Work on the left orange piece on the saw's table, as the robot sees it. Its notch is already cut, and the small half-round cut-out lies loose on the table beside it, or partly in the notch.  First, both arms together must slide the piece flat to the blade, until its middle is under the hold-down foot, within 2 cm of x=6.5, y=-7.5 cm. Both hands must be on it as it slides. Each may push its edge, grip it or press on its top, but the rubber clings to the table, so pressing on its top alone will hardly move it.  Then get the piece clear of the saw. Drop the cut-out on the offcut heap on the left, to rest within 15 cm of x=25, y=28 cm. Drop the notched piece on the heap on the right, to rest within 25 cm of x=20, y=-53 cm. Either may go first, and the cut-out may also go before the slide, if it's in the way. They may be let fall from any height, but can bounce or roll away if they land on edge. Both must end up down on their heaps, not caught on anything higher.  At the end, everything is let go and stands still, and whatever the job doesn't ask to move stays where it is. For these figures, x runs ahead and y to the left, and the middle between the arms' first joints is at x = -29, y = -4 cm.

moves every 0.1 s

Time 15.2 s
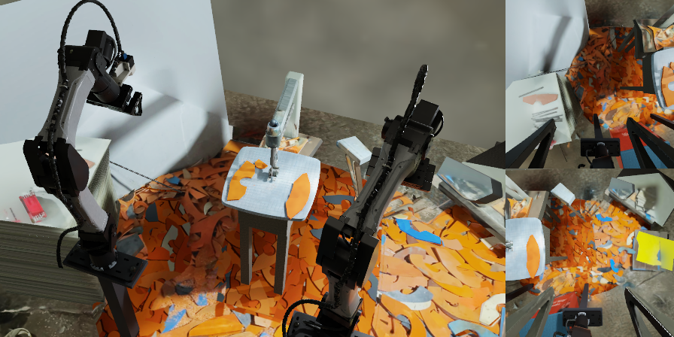C544 R589702450516589543593502463093 L421700515515588545593502465093

L508503500501502499500
L517506500502503498500
L530511499504506497494
L537511499507507495494
L538508500509506494500
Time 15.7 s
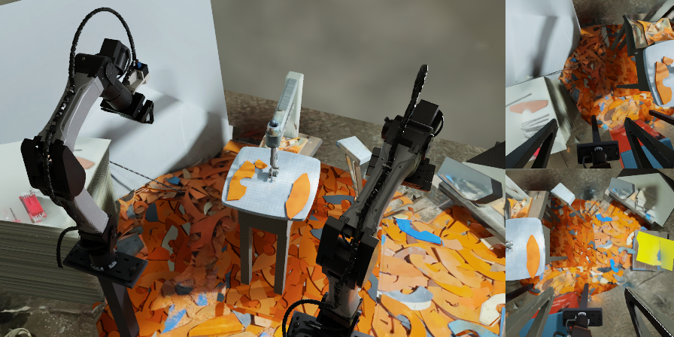C544 R589702450516589543593502463093 L431706513521588543590500456088

L538506502510505493495
L540505505510505493495
L542507505510505492500
L543507506510505492495
L543506506510505492495
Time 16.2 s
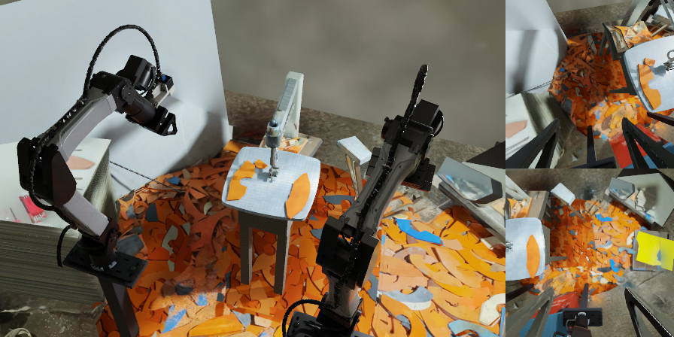C544 R589702450516589543593502463093 L447713512532583546584498446080

L543504507511505491500
L543504507511506491494
L543504507511506491495
L544503507511506490500
L546504507511506490495
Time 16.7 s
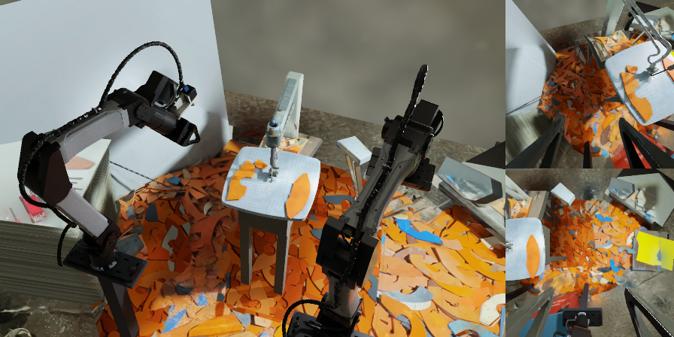C544 R589702450516589543593502463093 L464719511544576548577497436073

L547507507510506491495
L548508508510506491500
L547508508509506491495
L547507508510507491495
L548505507510507490500
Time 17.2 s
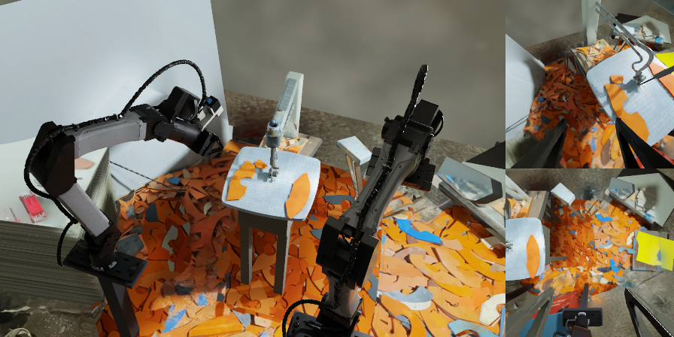C544 R589702450516589543593502463093 L481727511554569548569497427064

L549506506510507490495
L549506505510508490495
L548506505510508490500
L546507506510508490500
L542508505509508491500
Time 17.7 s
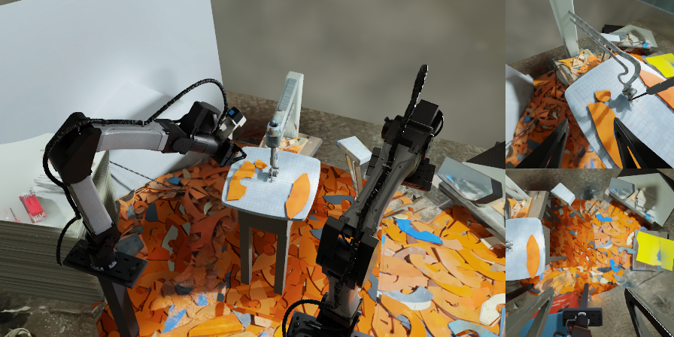C544 R589702450516589543593502463093 L498734512564561547561497421060

L537507504509507492500
L531504503508507493500
L523499502507505494500
L519499502506505494500
L516501500505505495500
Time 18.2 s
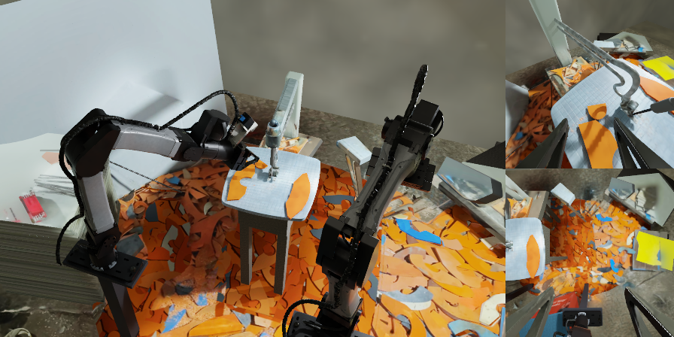C544 R589702450516589543593502463093 L506738513569554548557499418060

L515505499504505496500
L514506498503505497500
L514505497503505497500
L513504497502505497500
L513505497502505497500
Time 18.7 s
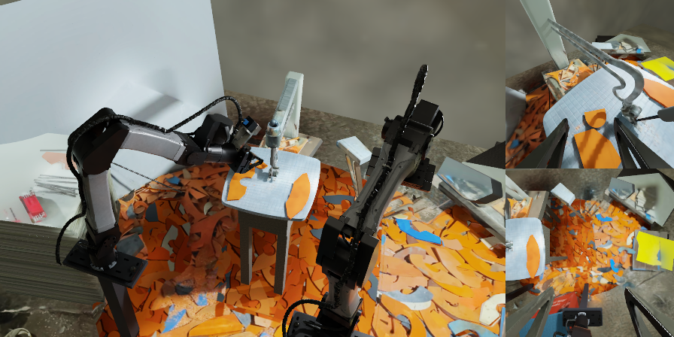C544 R589702450516589543593502463093 L509740514571552547555500417060

L511505497502504497500
L509503496502504498500
L507501496502504498500
L507498496502503498500
L506499496501503499500
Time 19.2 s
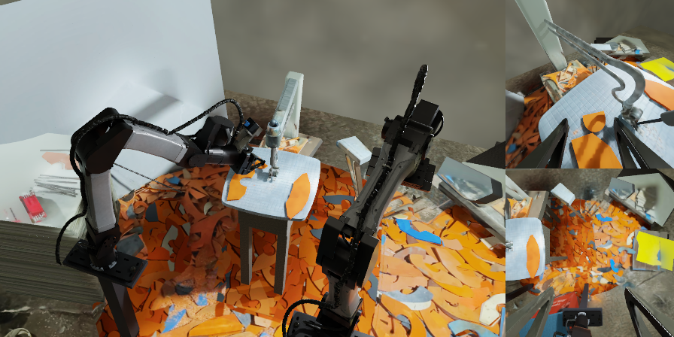C544 R589702450516589543593502463093 L510741514573550547554500416060

L505501496501503499500
L505501497
L505501497
L505501497
L505501497
L505501497
L505501497
L505501497
L505501497
L504501497
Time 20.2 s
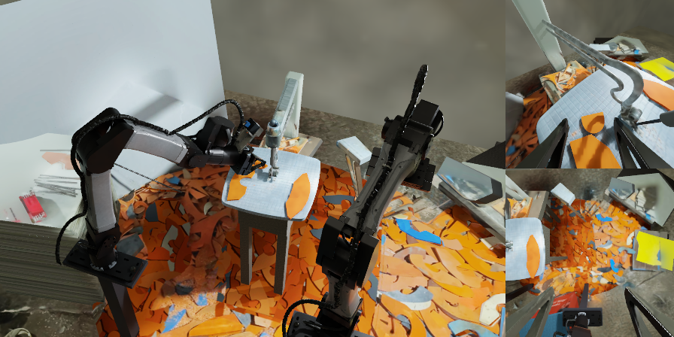C544 R589702450516589543593502463093 L511742513574549546553500415060

L503500497
L502499498
hold
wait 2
L503505500
L505510502
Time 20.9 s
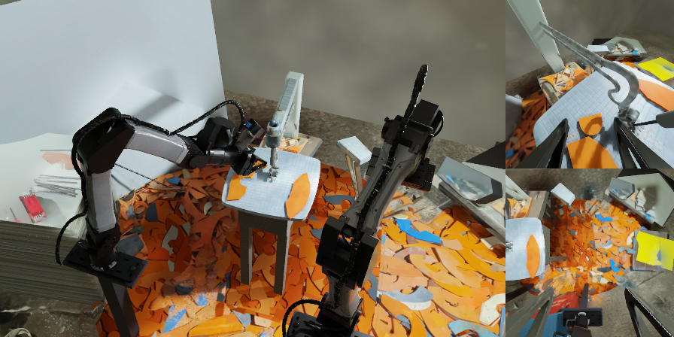C544 R589702450516589543593502463093 L512741513575549546552501414060

L507516504
L507518504500499500500
L504515502499499501500
L501511501499499501500
L498507501
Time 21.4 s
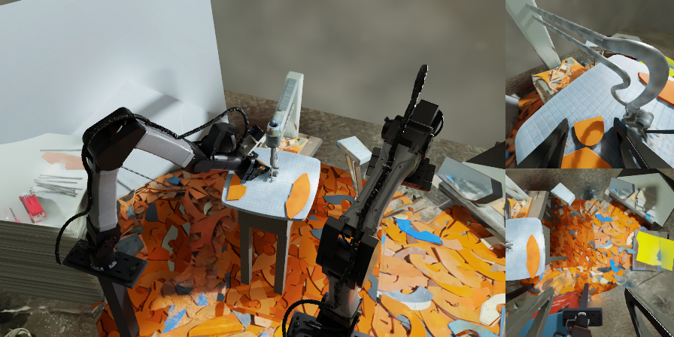C544 R589702450516589543593502463093 L514747514574550545551501414060

L497511500498499503500
L495514499497499504500
L494516498496499505500
L494516498497499505500
L493519498496499506500
L492522497495499507500
L492525497495499507500
L492524497495499507500
L491524496495499507500
L491524496495499508500
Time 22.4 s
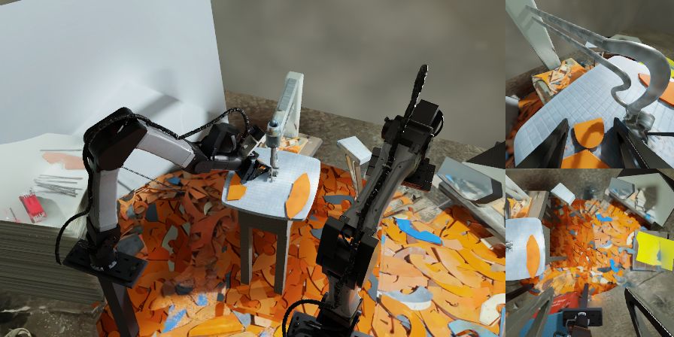C544 R589702450516589543593502463093 L514747514575549545551501414060

L491525496494499508495
L491524496494499508495
L491524496494499508492
L491525495494499508492
L491525495494499508492
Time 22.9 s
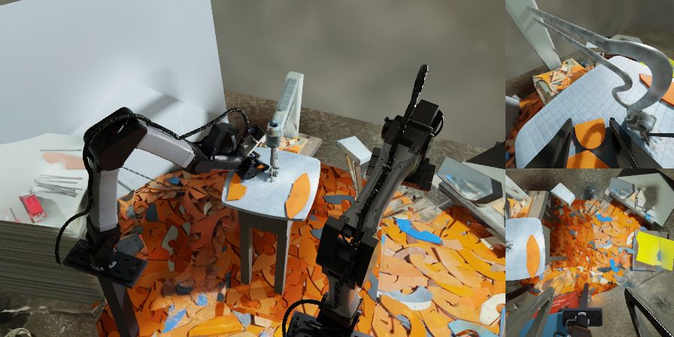C544 R589702450516589543593502463093 L514747514574549546552501414048

L491525495494499508492
L491525495494499508492
L491525494493499508492
L491525494493499508492
L491525493493500508492
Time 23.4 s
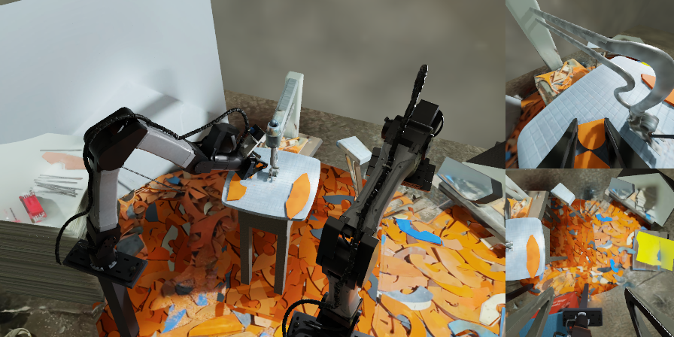C544 R589702450516589543593502463093 L514747515574549547552502415035

L491525493493500508492
L491525493493500508495
L491525493493500508495
L491525493493500508506
L491525493493500508500
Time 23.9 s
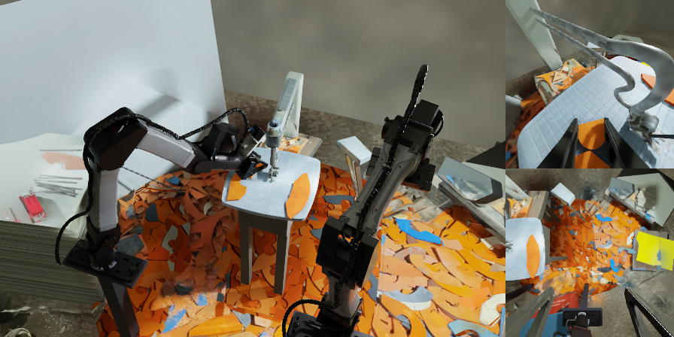C544 R589702450516589543593502463093 L514747515574549547552502415035

L491524493493500508500
L492524493493500507500
L492522493494500507500
L492522493494500507500
L492522493494500507500
L492523494494500507500
R492502501502499499500 L494510495495500505500
R484505503503499499500 L495497496496500503500
R471508504506498498493 L492483499497500502500
R463507506508498497493 L489469501498500500500
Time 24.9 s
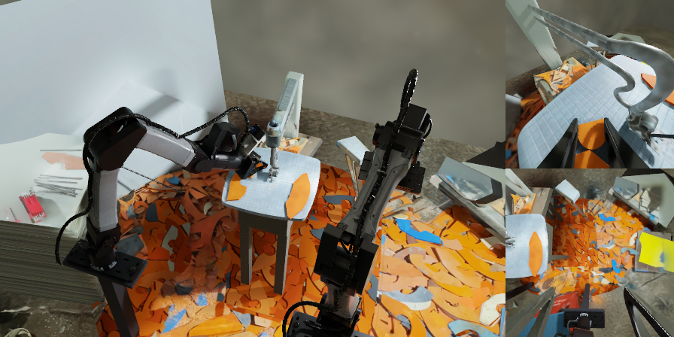C544 R582705451514588545594502466089 L514747514573551545552501415035

R464506507510499497500 L487459503500500498500
R466506509511500497494 L479455511502500496500
R467507510511501497494 L473449521504499494500
R466508511511502497500 L469446527506499493500
R467506511512503496494 L469454530507500493500
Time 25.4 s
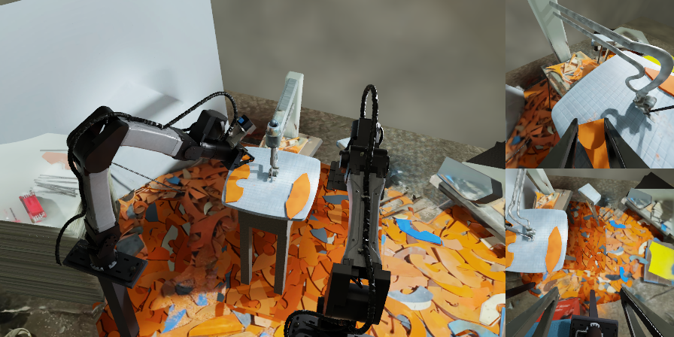C544 R564711453512583554597502475080 L503742518571556543553498415035

R469506512513504497494 L471463531507501493500
R470505512513504497500 L471470534507502494500
R483501510511506498500 L480471525507503494500
R482500511511506498494 L481471525508503494500
R478502511512505498494 L481471527509504494500
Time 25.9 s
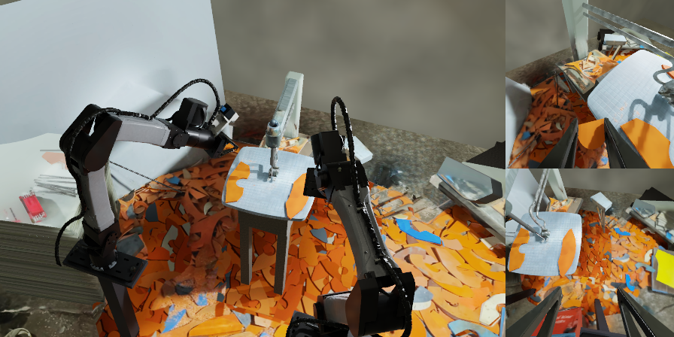C544 R551715456514577562598500478072 L492742528571556542553496415035

R469505510512503497500 L476472534509503494500
R479502508511504498500 L480473531509502495500
R481500510512505499494 L482474531509503495500
R478502512512505499494 L482474532509504495500
R469506512512503498500 L477475537509503495500
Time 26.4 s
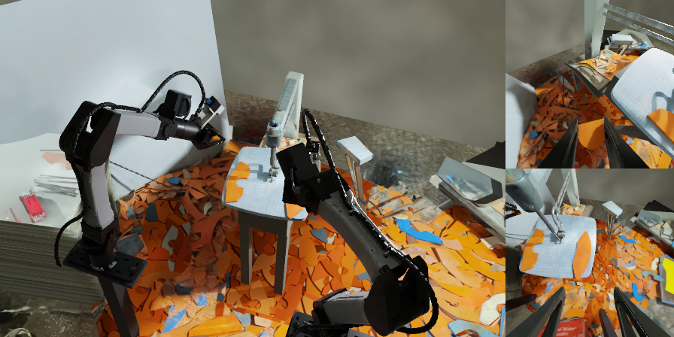C544 R538719458513570570598499482065 L481742538573555541552495415035

R477504511509503498500 L480474532509502496500
R479504514510504499500 L481475531509503496500
R478504516511504500500 L480475531509504496500
R470508518511501499500 L475477537509503496500
R477506515509501499500 L478477532509502497500
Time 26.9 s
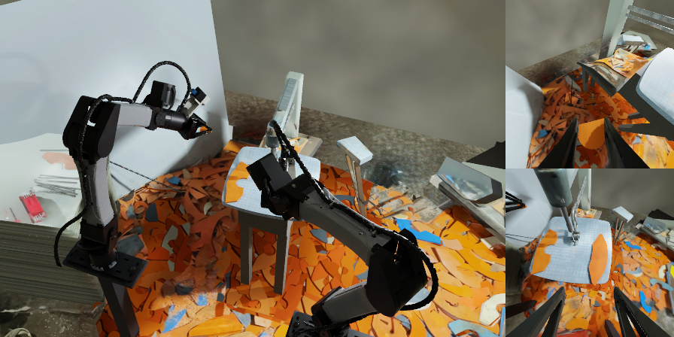C544 R526724462513565575599498485065 L471743549573554541552494415035

R478504518509502500500 L479477530509503497500
R475504520510501501500 L479477531509504498500
R469508523510500501500 L473478537509504498500
R476506518508500500500 L476479531509502498500
R475505519508500501500 L478480527508502498500
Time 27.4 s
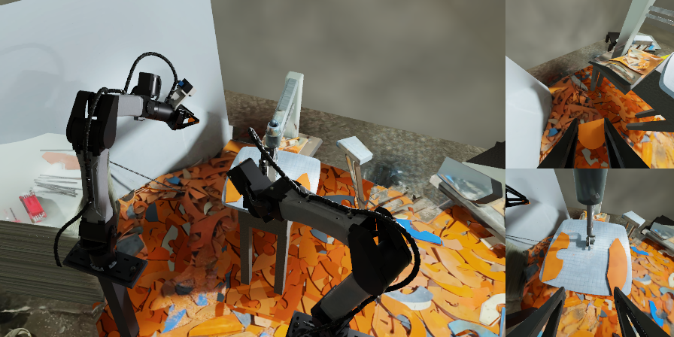C544 R516729468512560579599498487065 L461743560574553541552494415035

R472505520509499501500 L480480525508503498500
R466508523510498500500 L478478531509503498500
R466511525509498500500 L481479525509502498500
R470509524509498500500 L488479516508502499500
R475506523509499500500 L497479508507503499500
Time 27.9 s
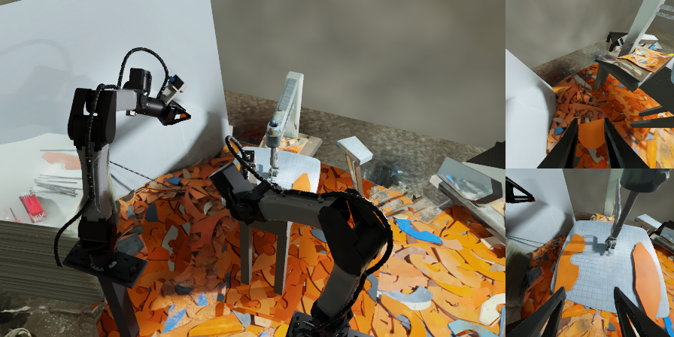C544 R505736475509557582599498490065 L455744566574553541551494414035

R478501520508499501500 L499477508508502499500
R483496515507500501500 L500477508508502498500
R486495513506500501500 L500478508508501498529
R488494513506500501500 L500478508508501498529
R489496512505500501500 L500479509508501499516
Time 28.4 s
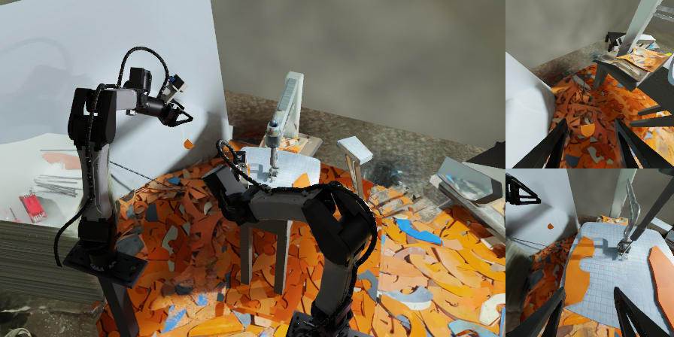C544 R500740481508553584600498492065 L455744566575553539550494414063

R491497511505501501500 L500479509508501499500
R492497511504501501500 L500479509508501499500
R493496511504501501500 L499478509508501499500
R493496511504501500500 L499478509508501499500
R494496510504501500500 L500480508508500499500
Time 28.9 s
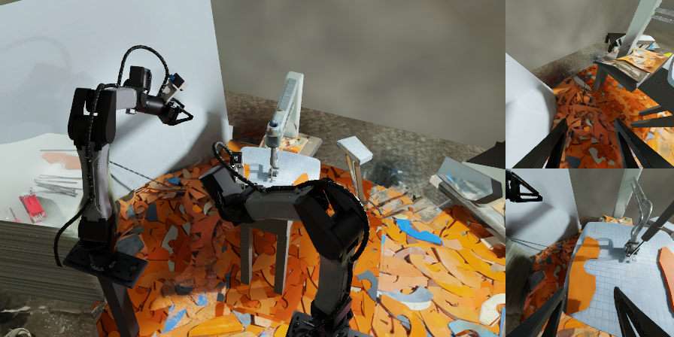C544 R497742483507553585600499493065 L455742566575552540549495413063

R495495508503501500500 L499483506507500499500
R497494507503501500500 L499484506506500499500
R498492506503501500500 L499484506506500499500
R499493505503501500500 L499484506506500499500
R498493505503501500500 L499484506506500499500
R498494505503501500500 L499484506506500499500
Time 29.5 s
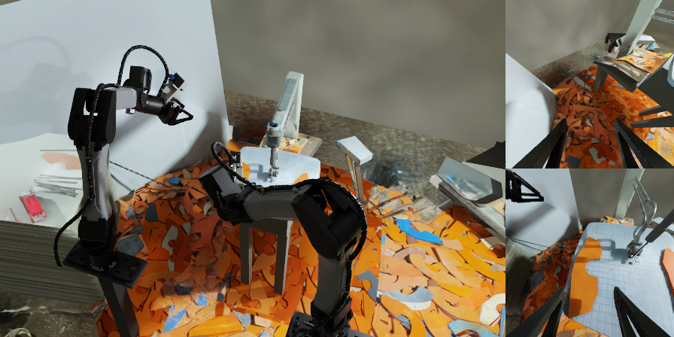C544 R496742484507552585600499493065 L455742566575552540549495413063

R499494504503501500500 L499484506506500499500
R499494504503501500500 L499485506506500499500
R499494504 L499487504505500499500
R500495504 L499490502504500499500
R500495504 L498491501
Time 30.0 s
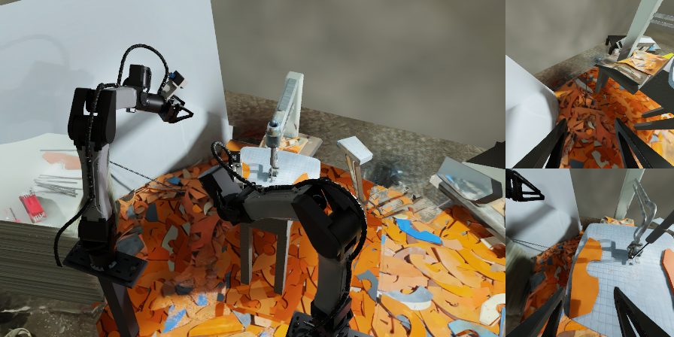C544 R496742484506552585600499493065 L456740568576550541549498413063

R500495504 L498492501
R500495504 L498493500
R500495503 L498494500
R500496503 L498494500
R500497503 L498494500
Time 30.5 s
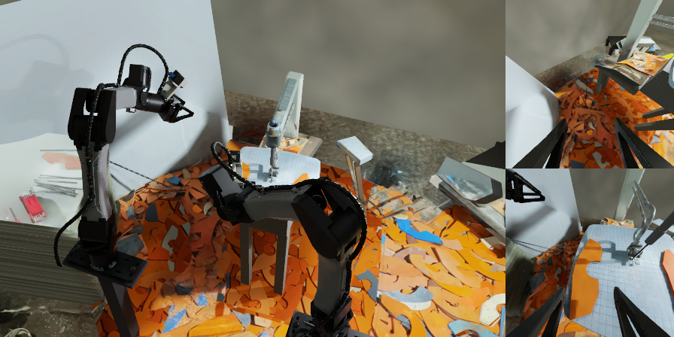C544 R496741484506551586600499493065 L456740568576549542549498413063

R500497503 L498494500
R499497502 L498494500
R499498502 L498494500
R500497502 L498494500
R500498502 L498494500
R500497502 L498494500
R500497502 L498494500
R500497502 L498494500
R499497502 L499495499
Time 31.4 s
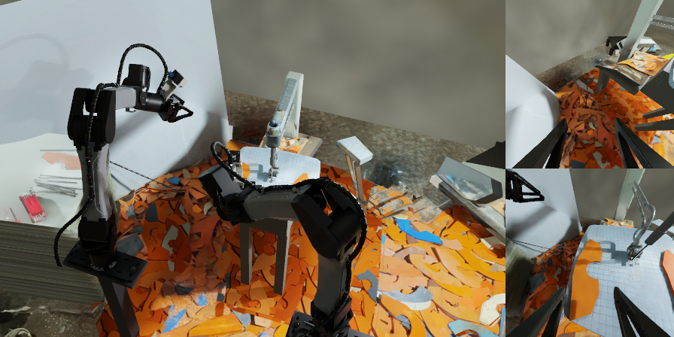C544 R496741484507551586600499493065 L455739568576549542549499413063

R499497502 L499496499
R500498502 L500498499
R500499502
hold
L507498489499504500495
L513497480499508500495
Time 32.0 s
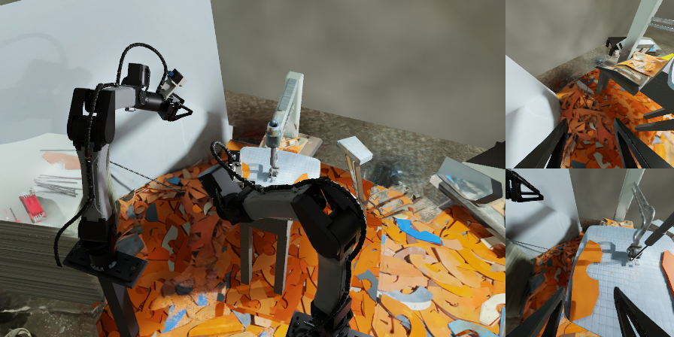C544 R496741484507550586600499493065 L455738568577548542548500412060

R500498501 L521497468499513500492
R500498501 L526499459498516500492
L532504451496518500492
L526508460495515501494
L524509460495515501492
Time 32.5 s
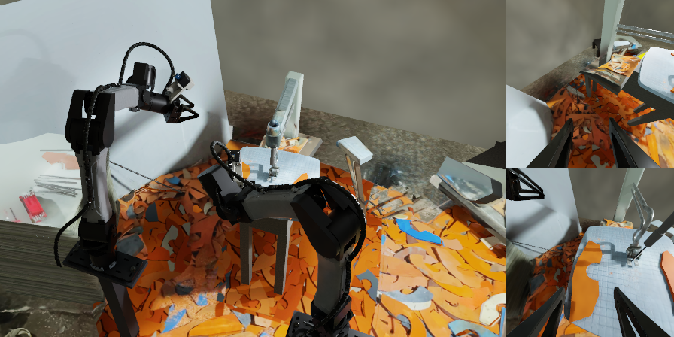C544 R496741485507550586600499492065 L463734557583547530533502406046

L524508459495515501492
L528507452495517501492
L523506459495514500493
R499505500500499500500 L523506458495515500492
R498509500500497500500 L522507457494516501492
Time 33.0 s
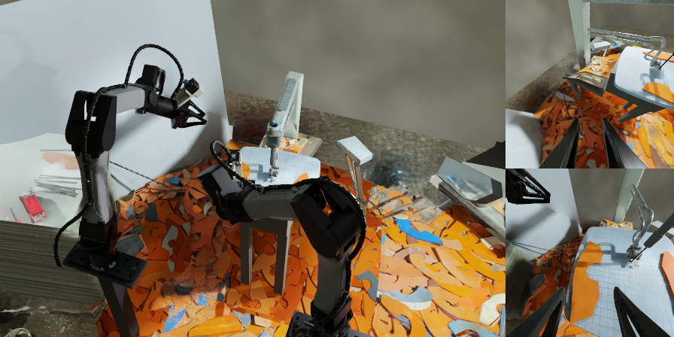C544 R496740485507549587600499492065 L471733545587547516517502401031

R498514500499495500500 L526508451494518501492
R499516499499495500500 L522507458494515501493
R499521497498494499500 L521504458495515500492
R498523498498493500500 L521504457495515501492
R498525498497493500500 L525503451495517501492
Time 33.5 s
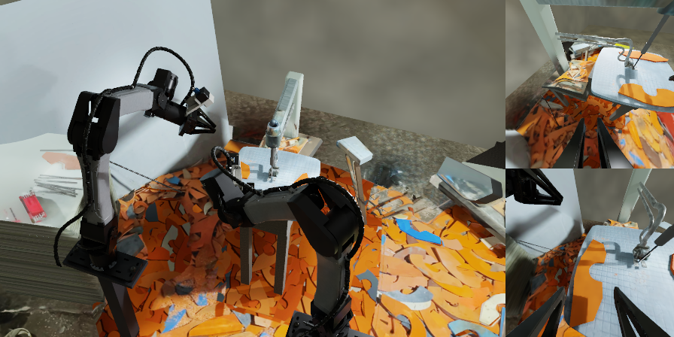C544 R495744485503548587600499497065 L480733532588547499498501400016

R498521498498494500500 L521503459495514501493
R498518496498495500500 L521504460495514501494
R499517495498496499500 L521506460495513501495
R500518494498497499500 L524507458495514501495
R502521493498498498500 L529515459495512501495
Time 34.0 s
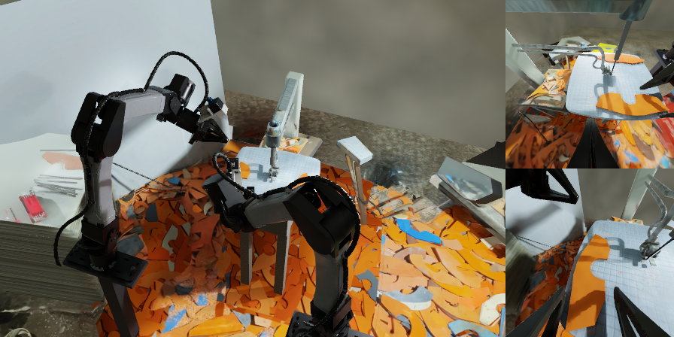C544 R495748486501548588600499500065 L488733521587547485483500401001

R503521492498498498500 L527522465495508501500
R503520492498498498500 L523528471495504501500
R504519492497498497500 L517529480495501501500
R505519492496498496500 L513526488496499501500
R505519492495498496500 L510524493497499502506
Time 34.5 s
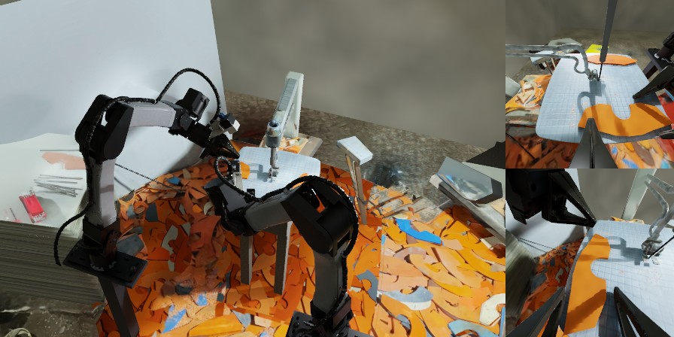C544 R495749486500546589600500500065 L497739511586545477475499403000

R505519492495499496500 L508524494497499503500
R505519492495499496500 L505523494497499504500
R505519491495499496460 L503527494496499505500
R505519491495498496460 L501529494495499505500
R506519491494498495460 L500531494495499505500
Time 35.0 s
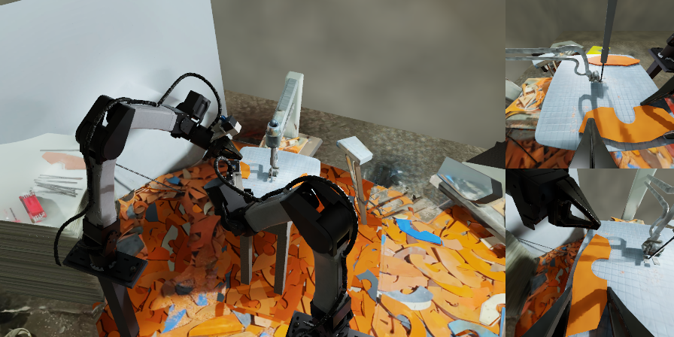C544 R495749486500546589600500500046 L498740511587544479475503403000

R505519491494498495460 L500533493494499506500
R505519491494499496460 L500533494494499506500
R505519491494499496490 L500530494494499506500
R505519491494499496490 L500528493494499506500
R505519491494499496490 L500526493494499506500
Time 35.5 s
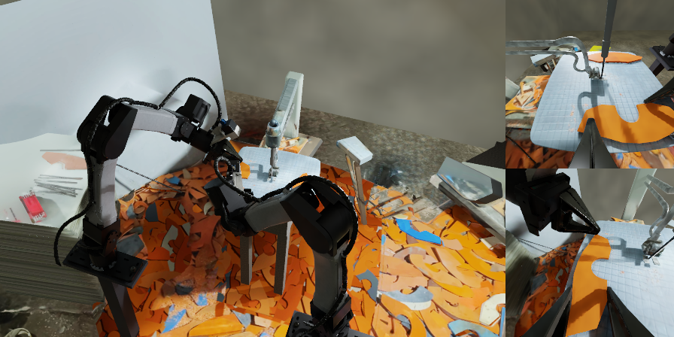C544 R495749486500546589600500500046 L498743511588543479475503403000

R505519491494498495490 L500525493494499506500
R505519491494498495490 L500525493494499506500
R505518491494498496490 L500525493493499507500
R505518491494499496490 L500525493493500507500
R505518491494499496490 L499525492493500507500
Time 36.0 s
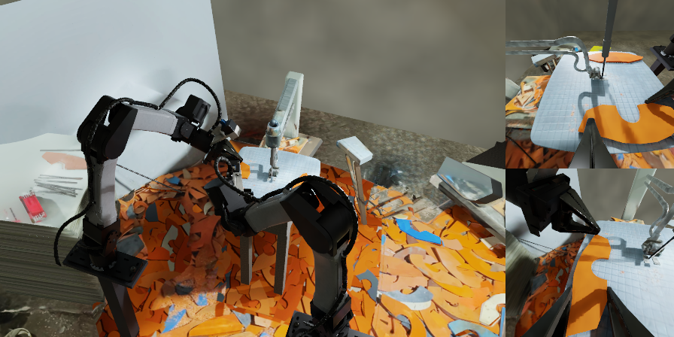C544 R495749486500545589600501500046 L499743511588543479476503403000

R505518491494498495490 L499524493493500507500
R505518491494498495490 L500523493494500506500
R505518491494498495490 L500522493494500506500
R505518491494499495490 L500522493494500506500
R505518491494499495490 L500522493494500506500
R505517492494499496490 L500522493494500506500
R505517492495498496490 L500522493494500506500
R505517492495498496490 L499520493495499506500
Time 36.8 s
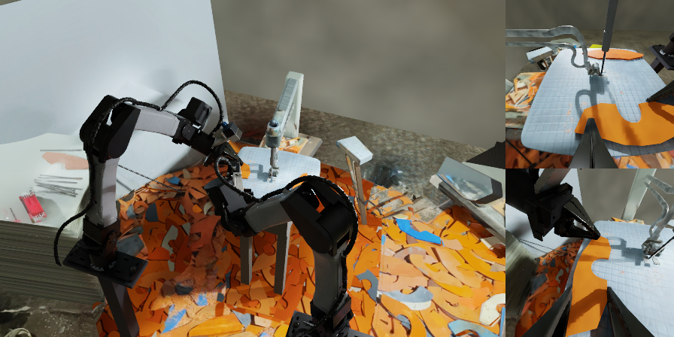C544 R495749486500545589600501500046 L499746510587544478475500403000

R505517492495498496490 L498514495496499504500
R504517492494499496490 L498511496497499504500
R505517492494499496490 L498511496497499504500
R505517492494499495490 L498511496497499504500
R504517492494499496490 L498511496497499504500
R504517492494499496490 L498511496497499504500
R505517492494499496490 L498511496497499504500
R504517492494499496490 L498511496497499504500
R504517492494499496490 L498511496497499504500
R506507496494498496490 L501507498497499504500
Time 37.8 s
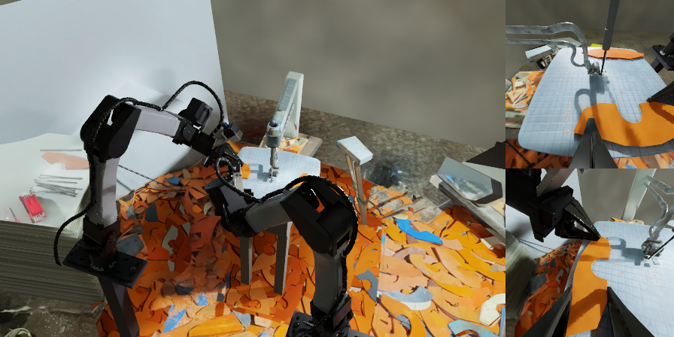C544 R495749486500545589600501500047 L499746510587545478476499403000

R507498500494497496490 L505503501498500503500
R514498500494496496490 L511502502498500503500
R519499500495495496490 L515503502
R523501500496495497490 L518504502
R526503500497496497490 L518504503
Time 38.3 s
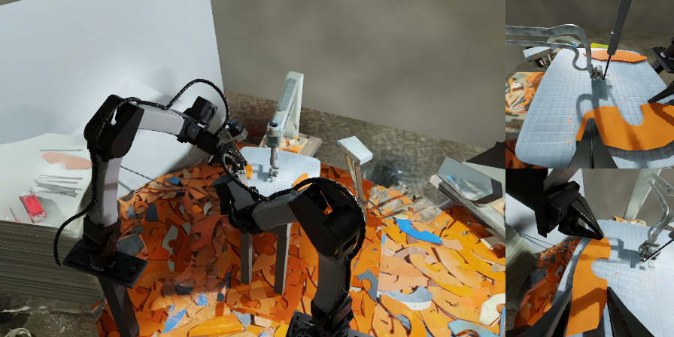C544 R498748486496548587600499505047 L502746510586546477476497403000

R528502501498497498490 L518504504
R529501501499498498490 L519504504
R528500502499497498490 L518504504
R528500502500496497490 L518504504
R528500502500496497490 L517504504
